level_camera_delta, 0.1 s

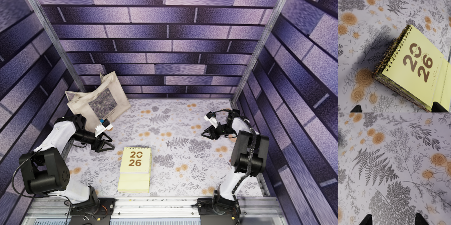R 219 769 483, -69 67 26, 60 35 72, 45. L -297 718 380, 74 67 7, 45 -42 -79, 75. Camera 882, 1 77 64, 100 -1 0

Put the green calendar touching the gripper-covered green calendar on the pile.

R500500500500500500499 L436493492507457508517
